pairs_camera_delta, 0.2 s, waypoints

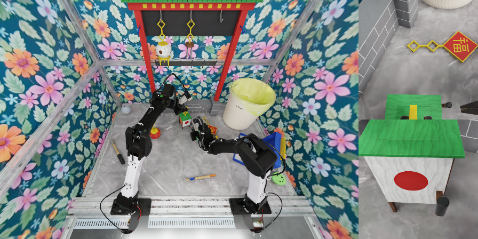R 95 66 880, -37 -36 86, 91 -32 27, 2. L 43 -70 824, 72 17 67, 35 74 -57, 12. Camera 799, 0 -62 -78

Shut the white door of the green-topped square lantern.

R: position x=+20 y=+47 z=-37 rotation rx=-12.3 ry=+5.9 rz=+14.0 grip=+19 | L: position x=+0 y=+4 z=-3 rotation rx=+1.1 ry=+0.9 rz=-0.1 grip=+22
